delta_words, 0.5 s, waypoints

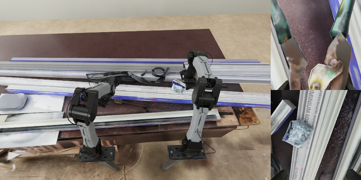R 325 780 575, -2 100 0, 15 0 -99, 83. L -256 858 492, -49 86 16, 31 0 95, 70. Camera 974, -2 83 56, 100 2 0

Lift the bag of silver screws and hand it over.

R right 1 down 53 away 52 tipaway 2 cw 34 tipleft 11 close 1 L left 104 down 18 away 1 tipaway 1 ccw 10 tipleft 5 close 41
